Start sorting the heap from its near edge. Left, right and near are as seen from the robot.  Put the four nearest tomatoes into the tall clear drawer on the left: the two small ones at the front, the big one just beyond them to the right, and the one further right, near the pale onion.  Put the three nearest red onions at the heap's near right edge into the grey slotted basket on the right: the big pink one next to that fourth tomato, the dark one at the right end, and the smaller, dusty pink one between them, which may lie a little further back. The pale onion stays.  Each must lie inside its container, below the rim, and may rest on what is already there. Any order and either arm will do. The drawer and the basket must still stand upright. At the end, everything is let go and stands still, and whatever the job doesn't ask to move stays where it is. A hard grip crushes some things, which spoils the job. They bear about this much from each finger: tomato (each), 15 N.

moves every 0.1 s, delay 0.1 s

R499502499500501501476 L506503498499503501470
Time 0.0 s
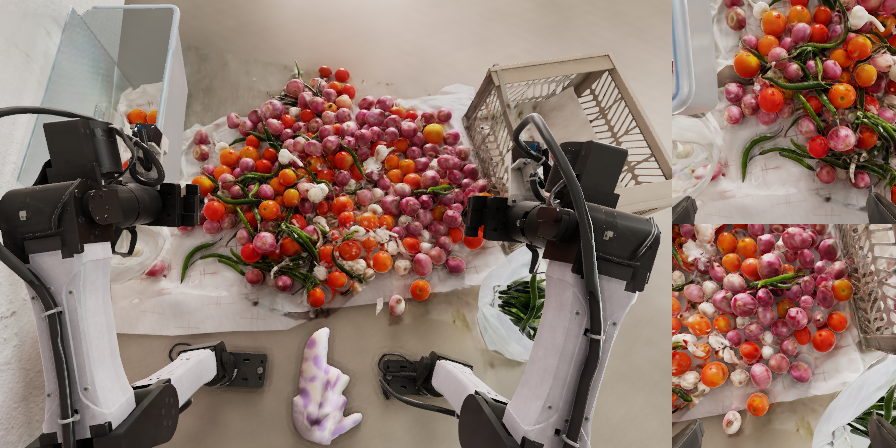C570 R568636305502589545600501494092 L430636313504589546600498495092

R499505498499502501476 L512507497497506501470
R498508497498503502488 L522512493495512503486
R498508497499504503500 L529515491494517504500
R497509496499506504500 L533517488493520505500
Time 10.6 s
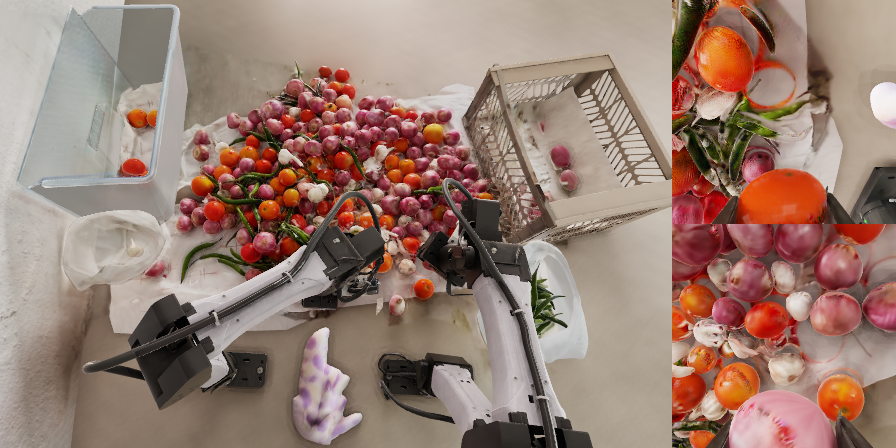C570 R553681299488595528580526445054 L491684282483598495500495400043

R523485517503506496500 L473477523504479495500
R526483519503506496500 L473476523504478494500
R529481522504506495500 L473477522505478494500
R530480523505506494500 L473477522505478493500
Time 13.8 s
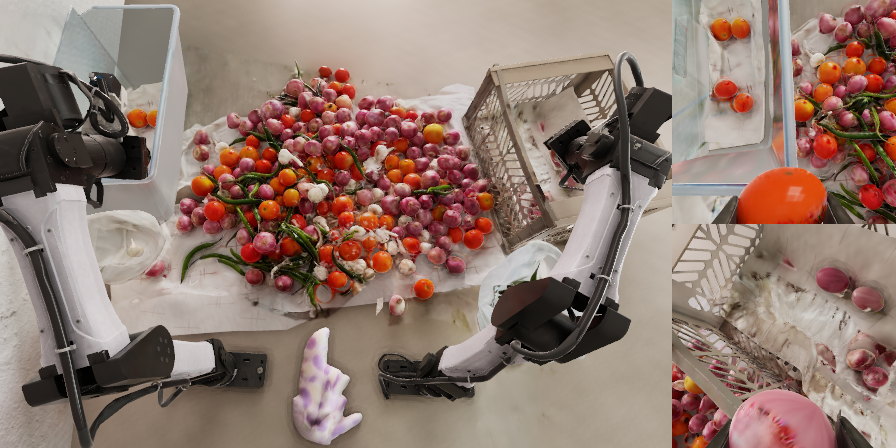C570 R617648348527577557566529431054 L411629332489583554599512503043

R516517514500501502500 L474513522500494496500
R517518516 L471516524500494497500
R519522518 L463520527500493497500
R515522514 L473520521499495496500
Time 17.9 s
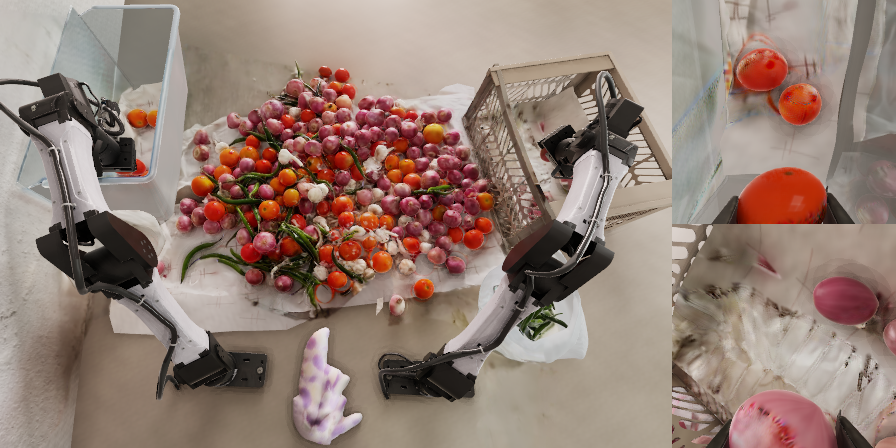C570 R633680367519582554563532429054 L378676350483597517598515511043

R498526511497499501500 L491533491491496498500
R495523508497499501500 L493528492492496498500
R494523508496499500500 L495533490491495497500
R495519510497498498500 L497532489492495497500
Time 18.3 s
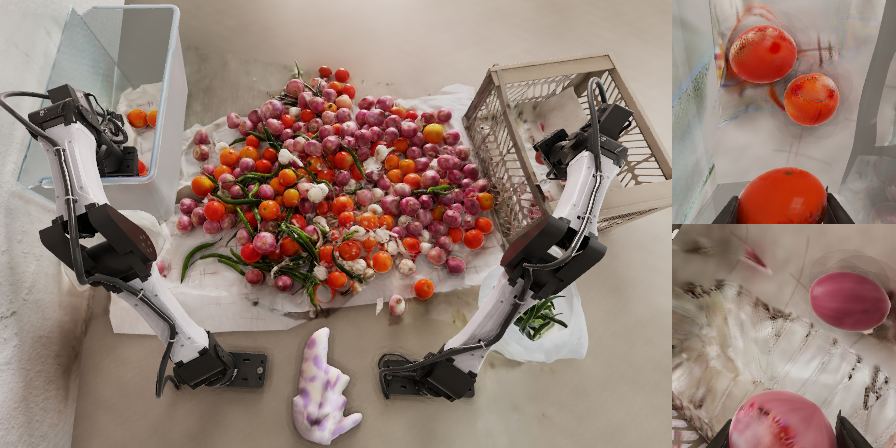C570 R635688369518584552562531428054 L375685348484598509598515512043

R495518511497497497500 L498532488492495496500
R492518510496497497500 L498530488493494496500
R493512508497497497500 L499522492495495497500
R493509506497498497500 L501518493496495498500
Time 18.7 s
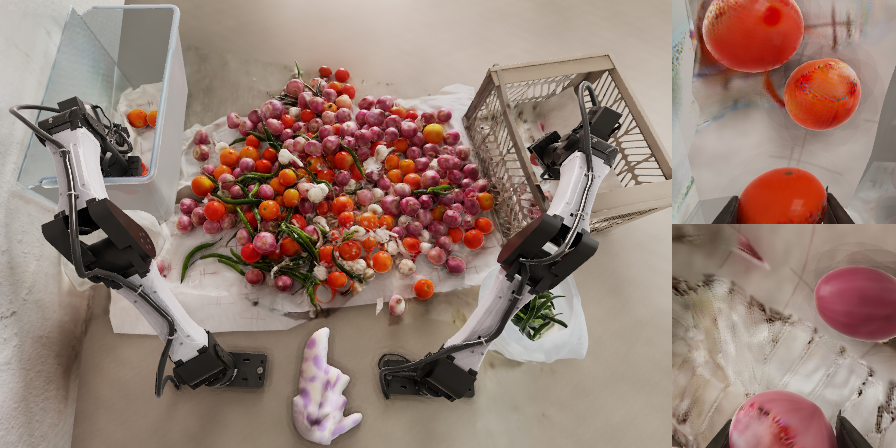C570 R635694372517584551564530429054 L374693345487599502598513514043

R494508505497498497500 L501516494496496498500
R494508505497498497500 L501517493496496498500
R493510505497498497500 L501517493496496498500
R493510504497498497500 L501516493496496498500
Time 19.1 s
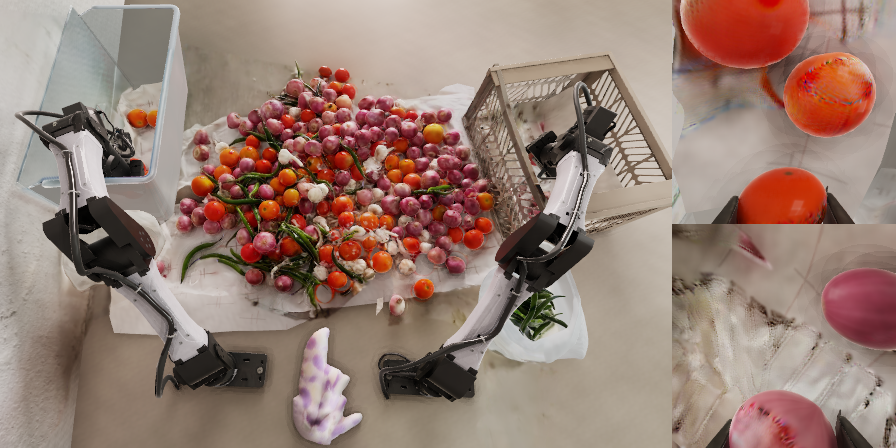C570 R635696373518584550565528430054 L373697344488599499598512515043

R493510505497498497500 L501515493496496498500
R494510505497498498500 L501515493496496498500
R494510504497499498500 L501514494497496498500
R493507502497499498500 L501512495497496499500
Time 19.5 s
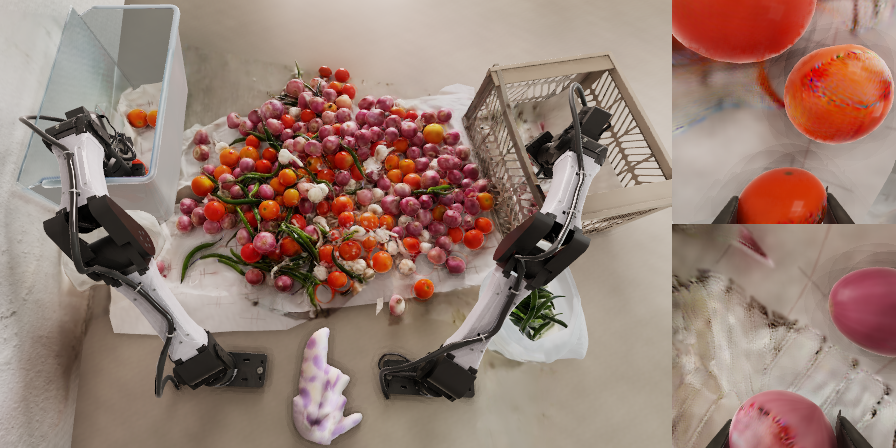C570 R635698374519585550567526430054 L373699343489599497598511516043

R493504501 L502509496498497499500
R492503501 L502508496498497499500
R493503501 L502507496498497499500
R493503501 L502506497498497499500
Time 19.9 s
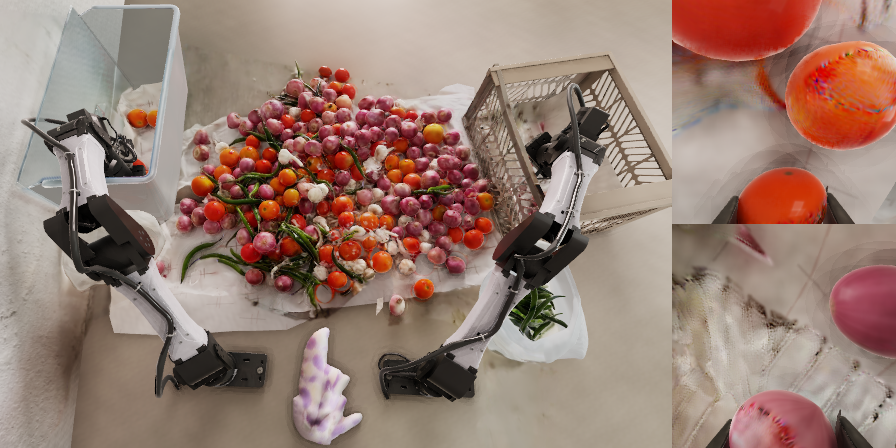C570 R635699374519585549567525430054 L373701343489599496598511517043

R494503501 L502506497498497499500
R496503500 L502505497498498499500
R499502498 L502503497
R501502498 L501501498
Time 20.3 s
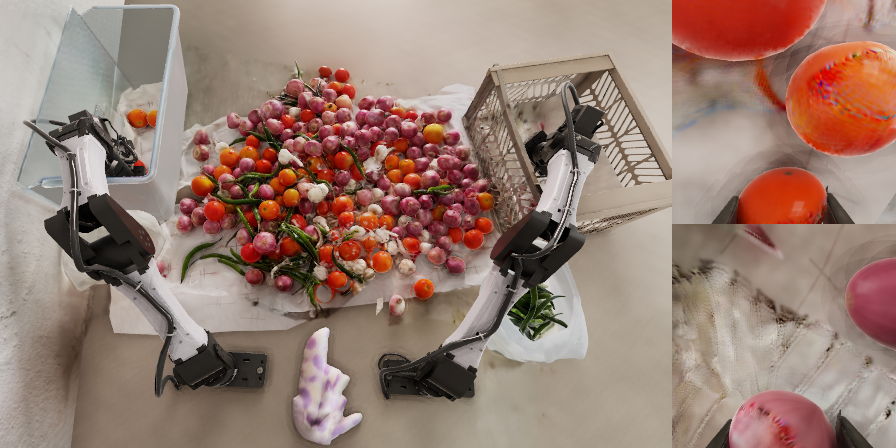C570 R633699375520585549568524431054 L373702342490599495598511518043

R500502499 L501501498
hold
hold
hold
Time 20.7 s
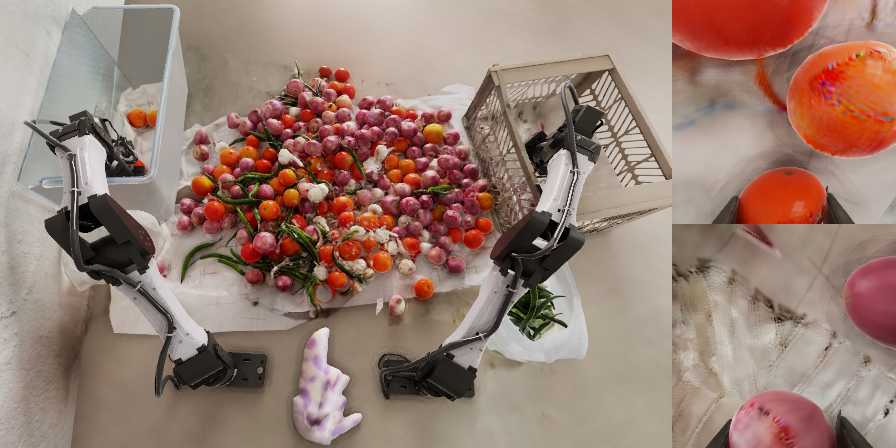C570 R633699375520585548568523430054 L373702342490599495598511519043

hold
R500501499500500501514 L501500500500500500516
R500500499500500501511 L500499500500500500516
L500499500500500500508
hold
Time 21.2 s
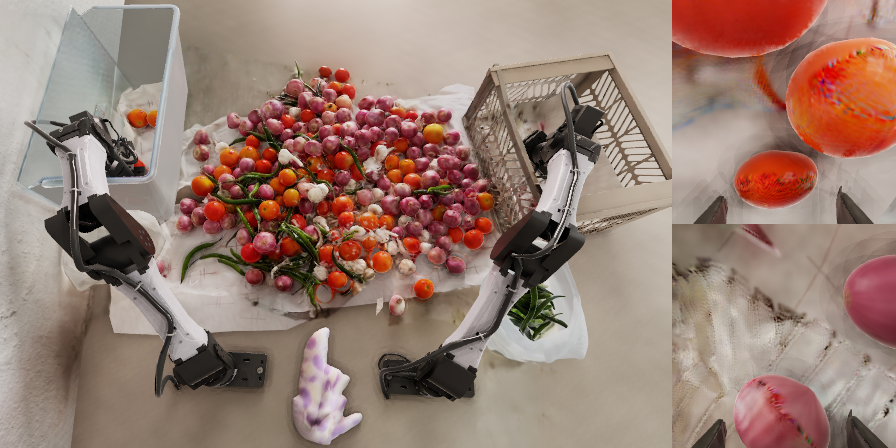C570 R633699375520586548568523430065 L373702342490599495598511519058

hold
hold
hold
hold
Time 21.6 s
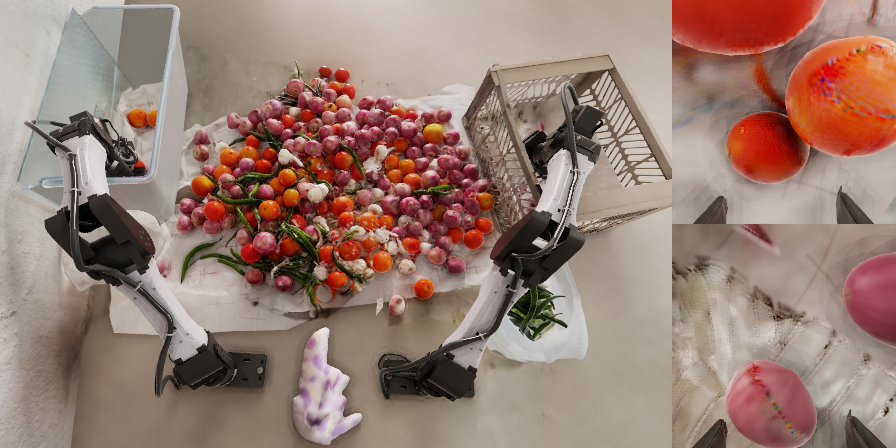C570 R633699375520586548568523430065 L373702342490599494598511519058

hold
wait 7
R500494498501502502500 L500489504502501502500
R500488495502504503500 L501479507503502504500
R500475490504508506500 L501460512507504507500
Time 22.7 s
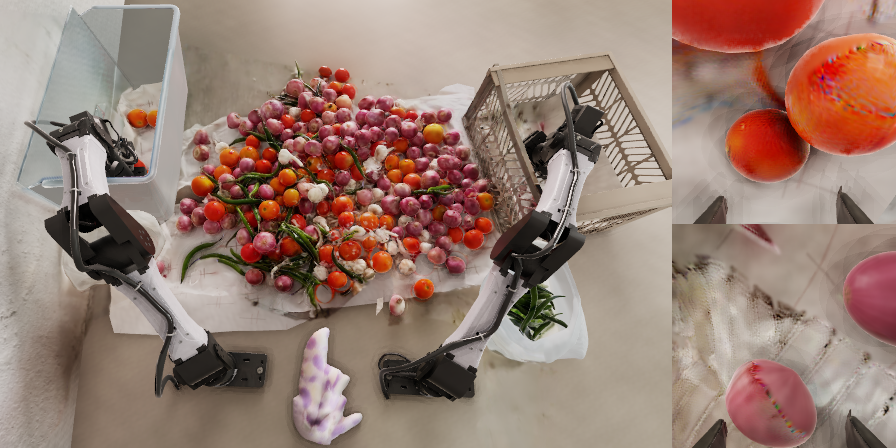C570 R633699374519586548568523430065 L373702341490599494598511519058

R499463485506511509500 L501444518510506509500
R499443478508515510500 L505426520514507512500
R501423474510517510500 L507412524518509514500
R502432481509514507500 L507426518515507512500
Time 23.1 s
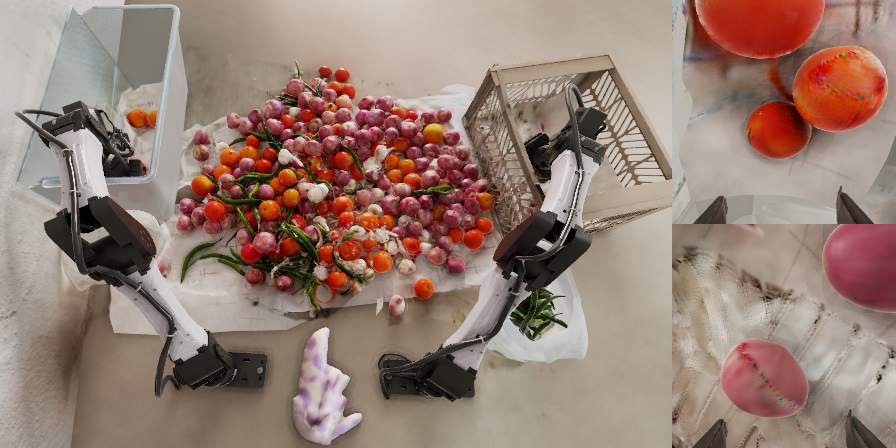C570 R631696370516587547558530424065 L373693344485599499597515517058

R497436480508511503500 L508427513515506511500
R490443475505510502500 L512428509515505510500
R483441468503507499500 L517421505518503509500
R480433466503505495500 L522411502522501508500
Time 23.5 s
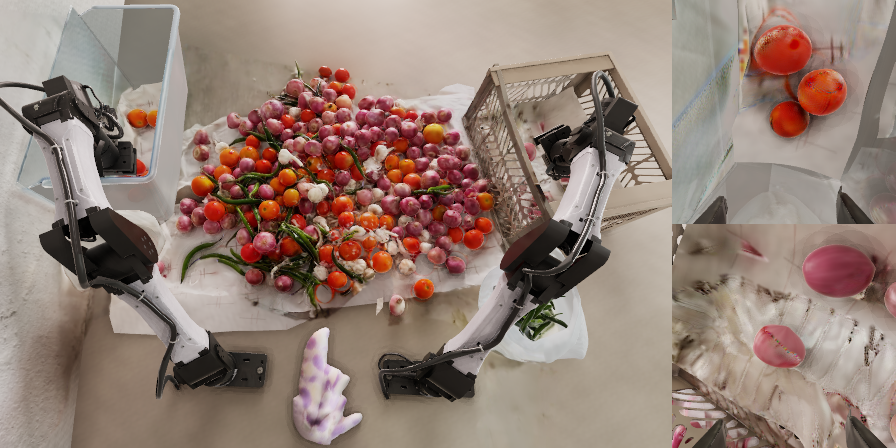C570 R630680364517585550549537421065 L375675348476596511596522516058

R486446474502503494500 L518429500518500506500
R484451471500501491500 L523435493519496502500
R476458467497498489500 L530439488520494498500
R472464466494496488500 L537443483519494495500
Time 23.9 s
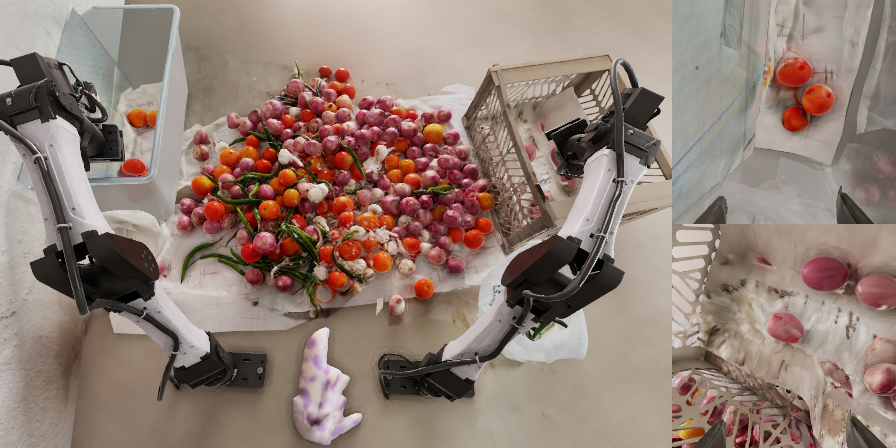C570 R626664356522584550548536420065 L379655346470592526594524523058

R474462470496493485500 L539446483519495495500
R478466471496493485500 L540456482517496494500
R485477476496495488500 L531472487512497494500
R485483476495494489500 L533478487510499495500
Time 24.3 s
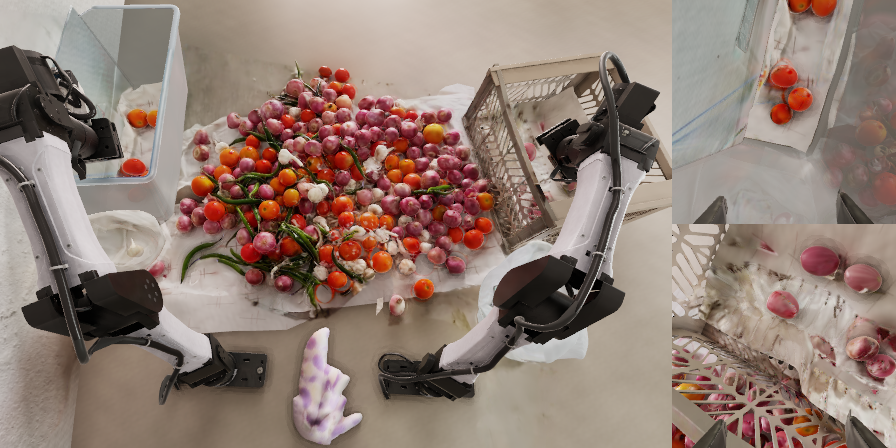C570 R617655349527583548557527422065 L388640340471587539593517533058

R483486475493493489500 L538481485508501496500
R479485472492491488500 L544479481509502496500
R484484479496493490500 L533478486509502497500
R485485478496493490500 L533483485507504498500
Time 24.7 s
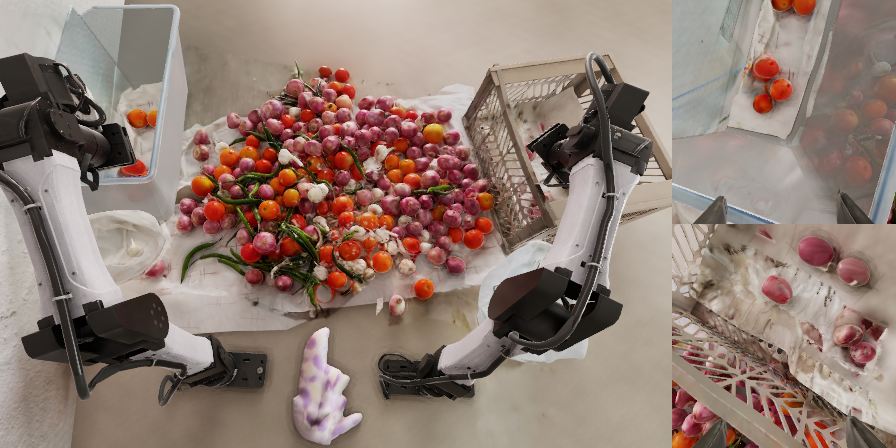C570 R612653345530584544564517425065 L397636335474586543593512534058

R484489476495493490500 L538492483504506498500
R479491474493491490500 L546497481502509499500
R483490478495493491500 L535493484503507500500
R484490477495493491500 L533495483503508500500
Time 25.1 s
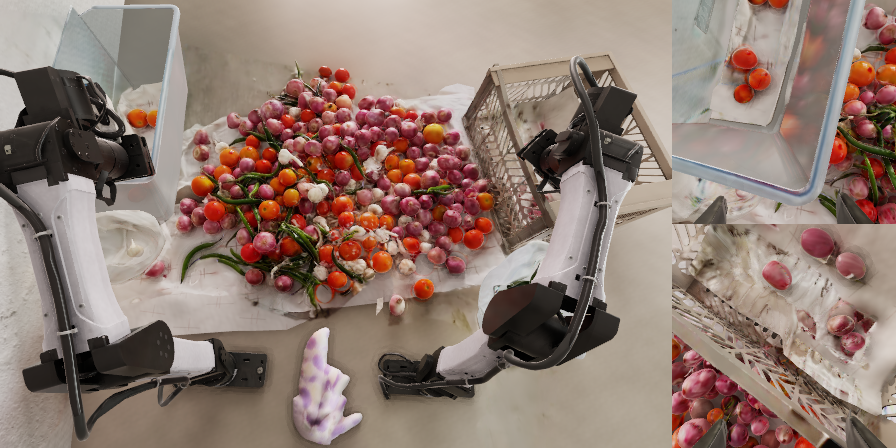C570 R606652340532585542571509430065 L408635330478586546596509528058

R482493475494492491500 L534501481501509501500
R478496472493490491500 L541505479500511501500
R483494477495492492500 L531500484501508501500
R484496476494492493500 L529502484501508501500
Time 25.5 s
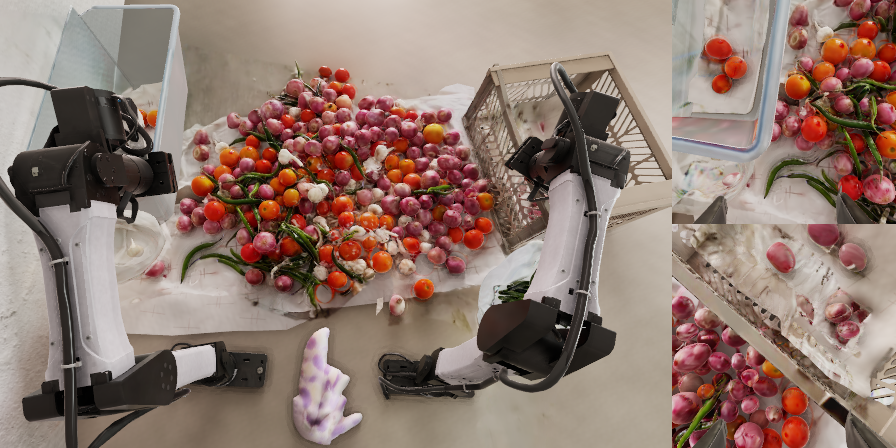C570 R600652336533586540577501436065 L419637324483587546598509518058

R483499475493492493500 L531508482500510501500
R479502472492490492500 L538512479499512500500
R484499477495492493500 L528506484501509500500
R484500476495492493500 L528506485501510500500
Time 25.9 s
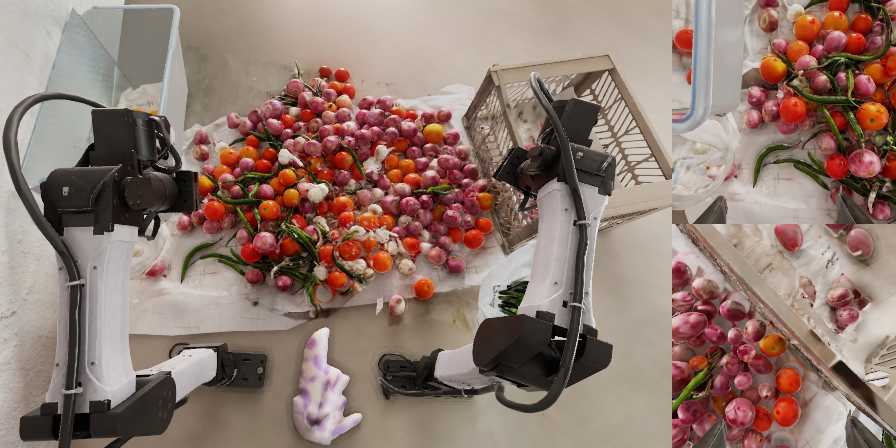C570 R594653331533587537582493443065 L429640319488589545599510507058

R483503474494491494500 L531511484500511500500
R478507472493490494500 L537515482499513500500
R484504477495492495500 L527510486501510499500
R484505477494492495500 L526510486501510499500
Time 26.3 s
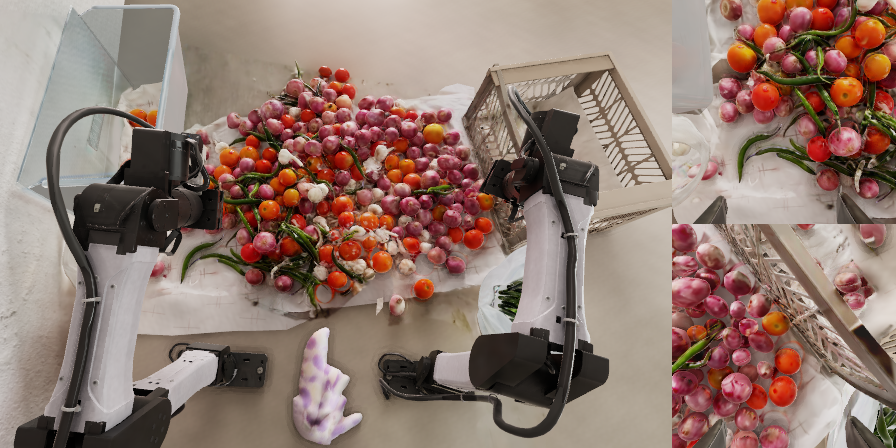C570 R588655326532588534587487452065 L440645314494590543599510494058

R483507475494491494500 L529512484501512499500
R480510472493489494500 L536516481500514498500
R486506477495491495500 L527512485501511498500
R487506477495491495500 L527512484500511498500
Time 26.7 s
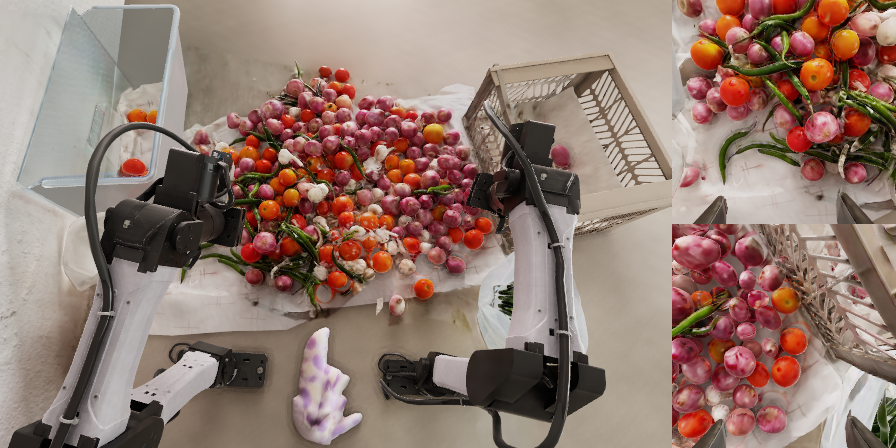C570 R582659321531590531591482462065 L449650310499591541598509482058

R484510475494490495500 L531515483500513498500
R480513472493488495500 L536518480500515497500
R487508478495491496500 L526513485500510497500
R488509478495491495500 L526513484500511497500
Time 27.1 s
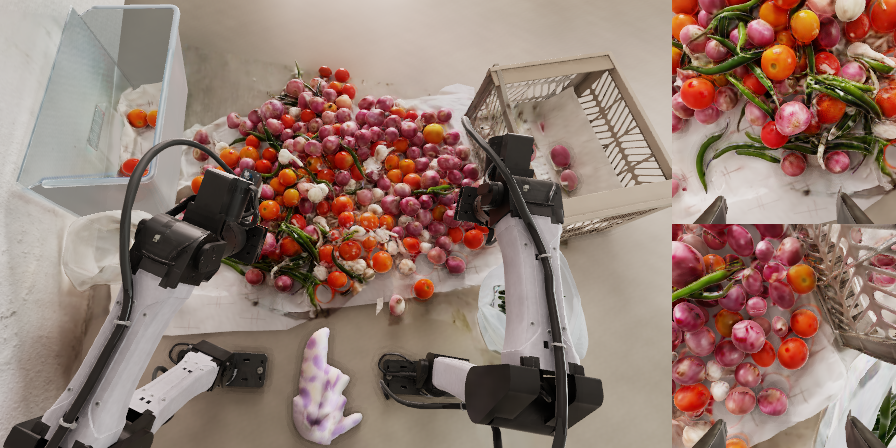C570 R576662317529591529594479473065 L458656305505592539594509468058

R486512477495490495500 L530515483500513496500
R482515474494488495500 L536520478500516496500
R489509479496491496500 L526513483500511496500
R490510480496491496500 L525514482500511496500
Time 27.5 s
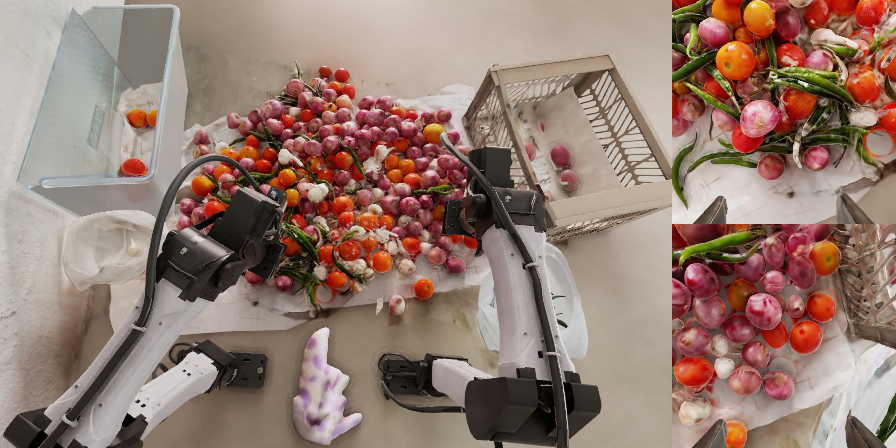C570 R570666312528593526596476484065 L467662300511592537589507456058

R489513479496490496500 L529516482501512496500
R485517476495488496500 L534521478500515496500
R490511481497490496500 L525515482499511496500
R491512483498490496500 L524516483500511496500
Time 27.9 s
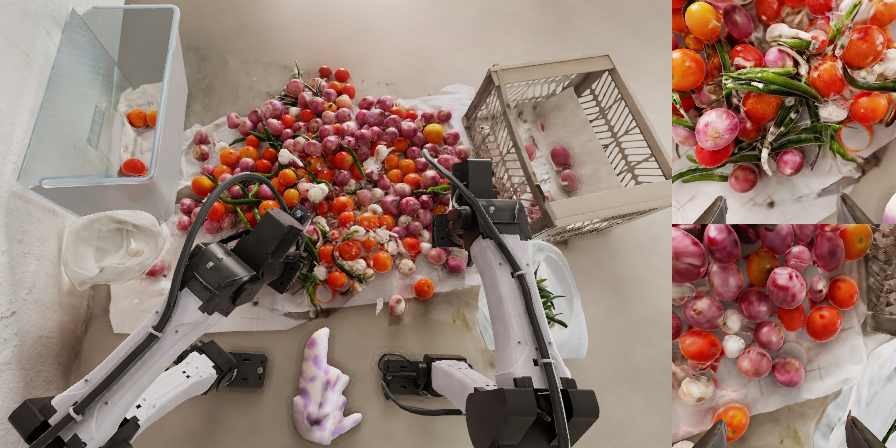C570 R565671307526594523596474496065 L476667295517592535583506444058

R490515483498489496500 L529519482501512495500
R487519480496488496500 L533524478500514496500
R492514484497491496500 L523517481499510497500
R495515487498491497500 L522520484499509497500
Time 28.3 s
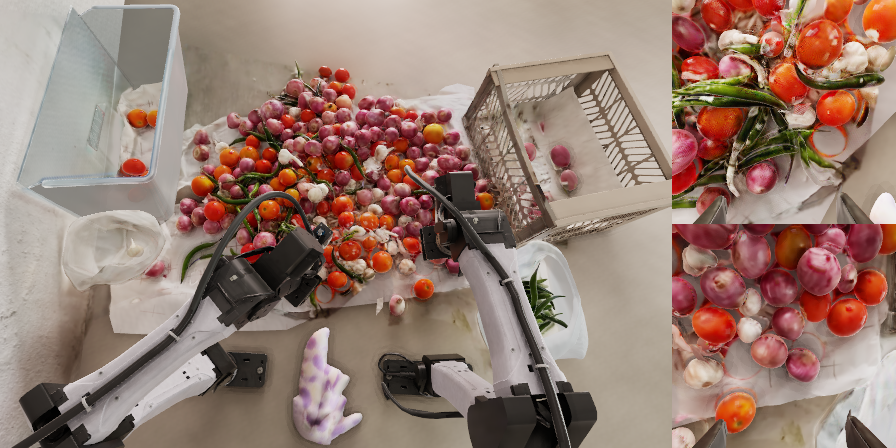C570 R560676303525595521596473508065 L485673291524591533575504434058

R497517489500492497500 L524524487500509497500
R496518487499492497500 L523527486499510498500
R496516487499492497500 L518525486498508499500
R498510490500494497500 L512516489498506498500
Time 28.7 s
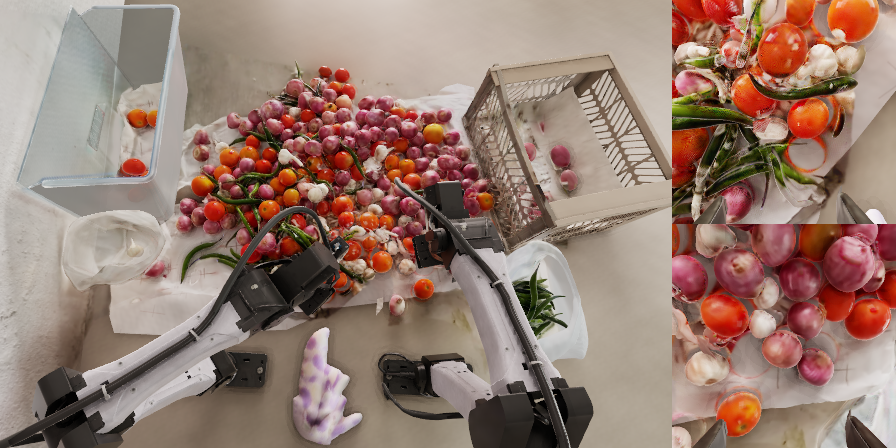C570 R558681302524595520595472515065 L493680288529590532570503428058

R501510493500496498500 L509515492498504499500
R504510495501498498500 L508514495499503498500
R505512494 L507516495499503499500
R505512493 L505514494499503499500
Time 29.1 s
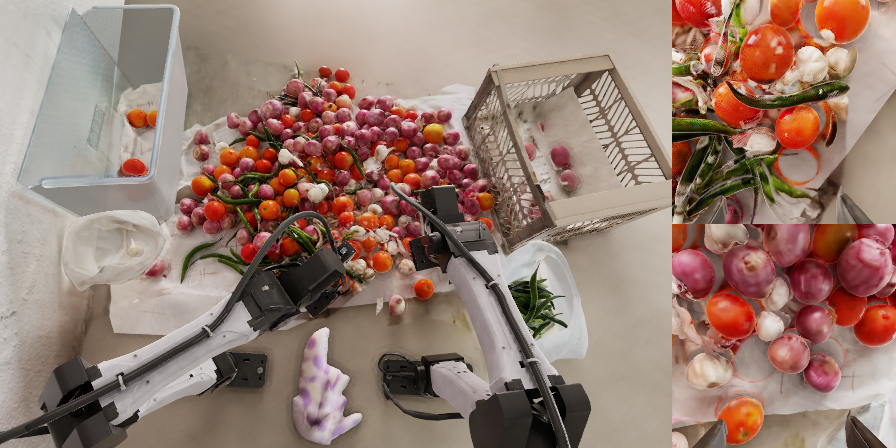C570 R557684302524595521594472519065 L496684288530590531568503427058

R505511494 L505512495499503499500
R505511494 L505512495499503499500
R505512494 L505512495498503499500
R506513493 L505512495498503500500
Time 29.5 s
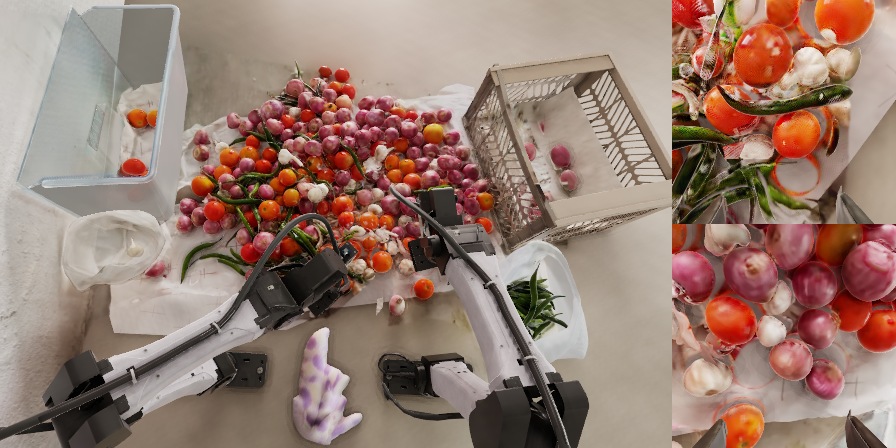C570 R557686302524594523594472519065 L497687289530590531568503427058

R505511493 L504509494499503499500
R506510492 L503507494499503499500
R505508492 L502504493499503499500
R505508492 L503503493499503499500
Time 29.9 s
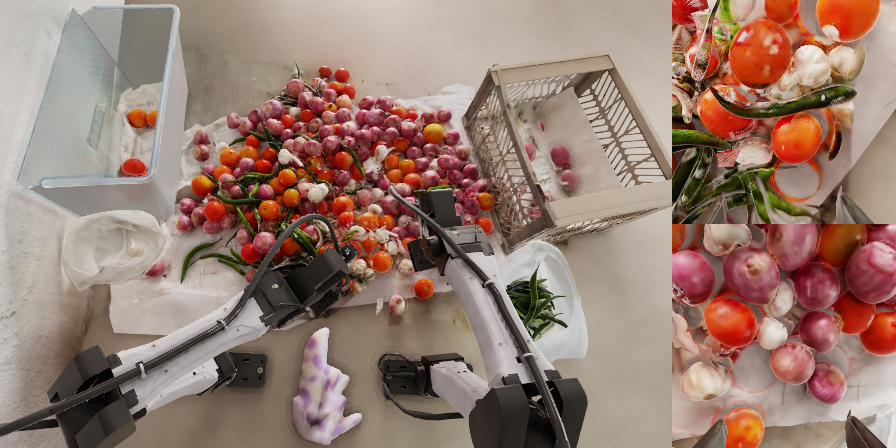C570 R557687302524594523594471520065 L497689289530590531568503427058

R505507492 L503503493499503499500
R505507492 L503503493499503499500
R505504494 L502502495
R504501497 L501501497
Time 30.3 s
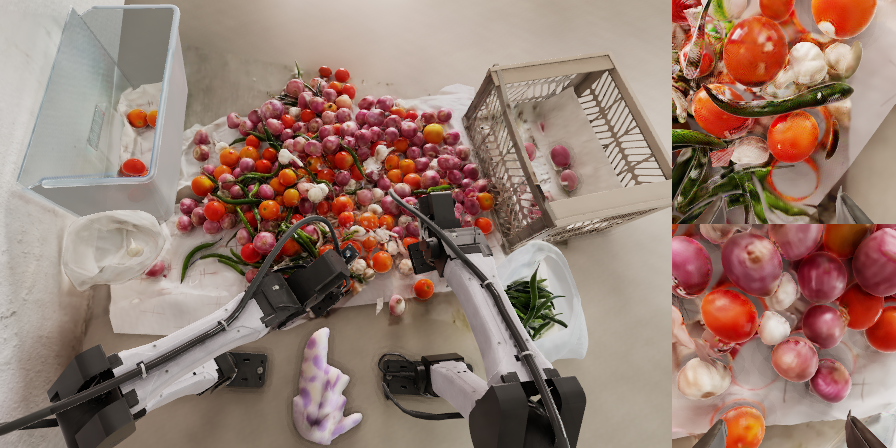C570 R558689301524595521594472520065 L497690288530590530567503426058

R503498500 L501499498
R501497500
R500497500
hold
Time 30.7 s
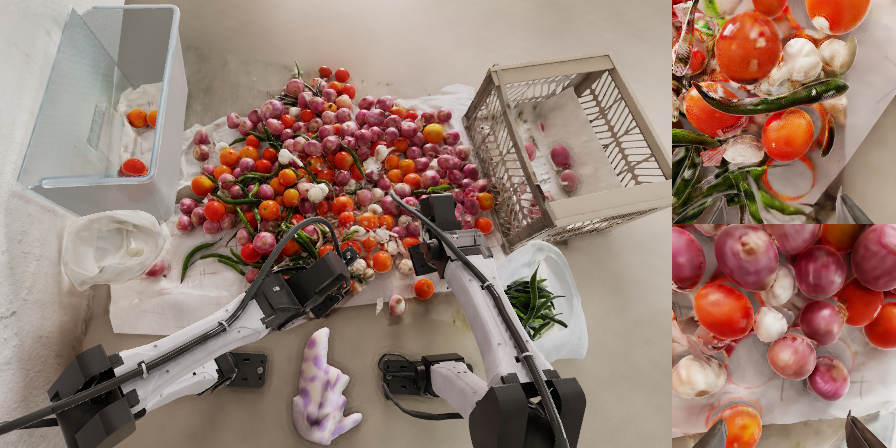C570 R559689300525594521593471520065 L498690287531591529566502425058

hold
hold
hold
hold
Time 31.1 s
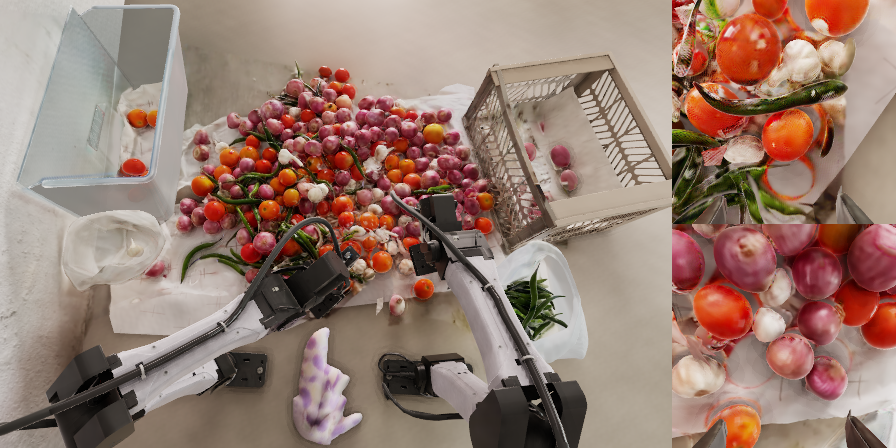C570 R559689300525594522593470520065 L498690287531590530566502425058

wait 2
R502507502500499500495 L503506502500501500495
R505513504500499500495 L505513504500501500495
R509521504 L507521506
R511525504 L506529506498502503500
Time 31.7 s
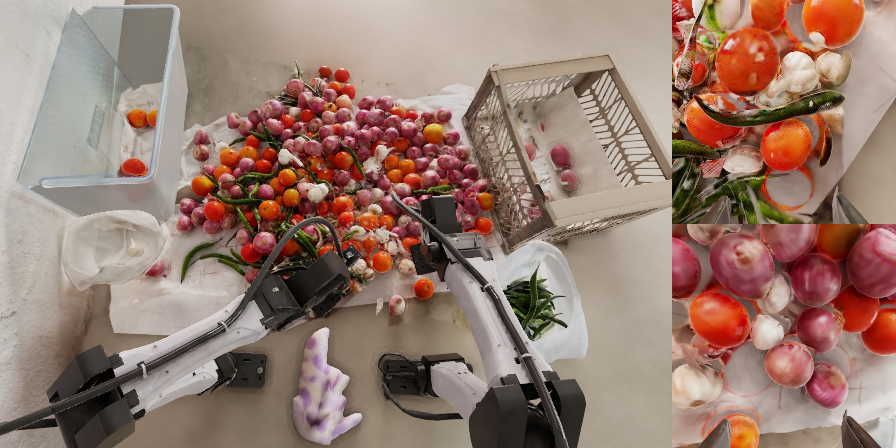C570 R560690302526594524593470519060 L500690288534589531566501425054

R508522501496499500500 L502524503497501504500
R505521500495499500500 L501521503498501504500
R504520502497499501500 L502519505
R504521502497499501500 L501521506498500503500
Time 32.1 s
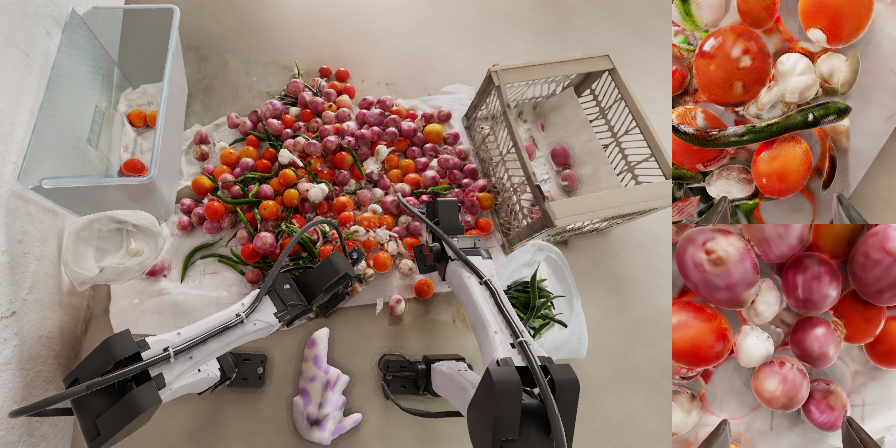C570 R563696303527593525593469519060 L502696290534589530564502424054

R503518499496499501500 L499519503498499503500
R501515499496499501500 L499516503498499502500
R501514500497499502500 L499514503
R501515500497499502500 L499515503498499502500
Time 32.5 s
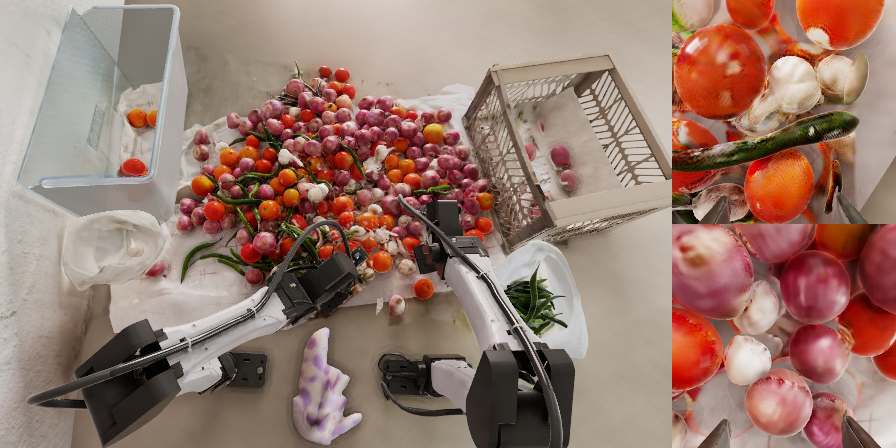C570 R564700304527593524593468519060 L503700291534589530564502423054

R501515499497499502500 L499515504498499503500
R500515499496499502500 L499515504498499503500
R500514499497499502500 L499514504498499502500
R500511499497500502500 L498510503
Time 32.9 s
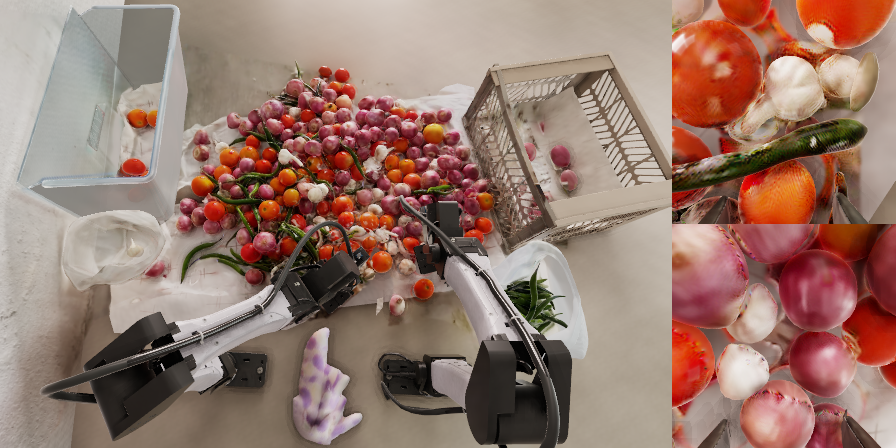C570 R565703305527593524593468519060 L504702291533589530564502423054

R499509498497500502500 L496510501498499503500
R499507499497500502500 L495510501498499503500
R498507499497500502500 L495510501498499503500
R498506499497500502500 L495510501498499503500
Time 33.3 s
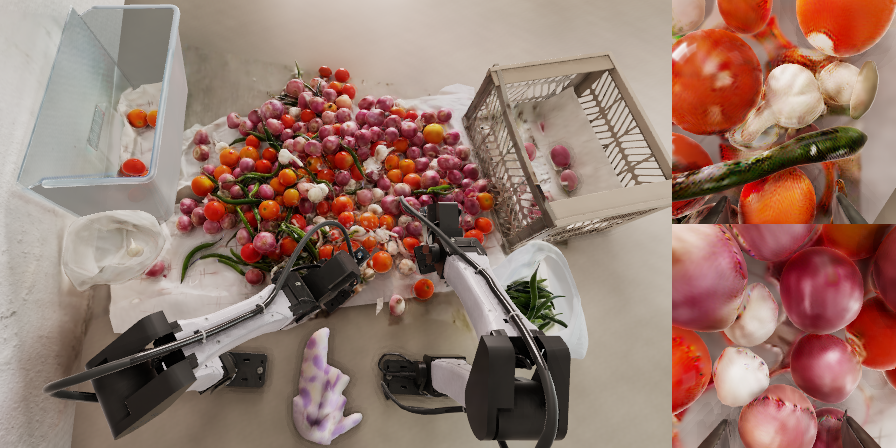C570 R565704305527593524593468520060 L505702292534589530564502423054

R499506499498500502500 L495510501498499503500
R499503500 L496509500498499502500
L498504499
L499502499
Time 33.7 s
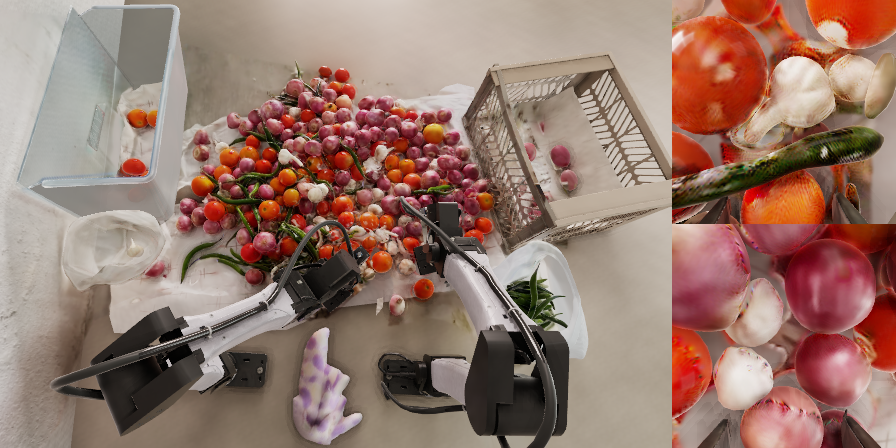C570 R565705304526594522593470520060 L504704292532590530564503424053

L499502499
L499502499
L499502499
L499502499
L499502499
L499502499
L499502499
L498502499
L498502499
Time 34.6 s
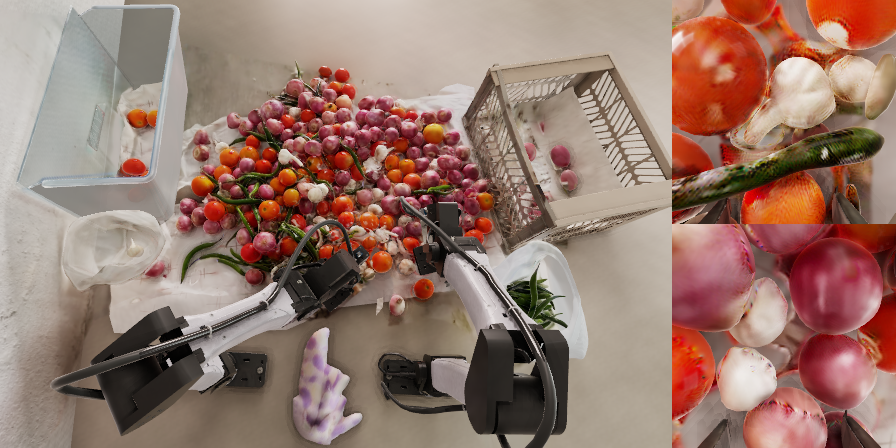C570 R564705304525594522593470520060 L504704292532590530565502424053

L498502499
L498502499
L499502499
R500500501500500500495 L499502499499500501495
R500500501500500500495 L499502499499500501495
R500500501500500500495 L498501500500500501495
R500500501500500500495 L498500501500500501495
R500500501500500500495 L498500501501500501495
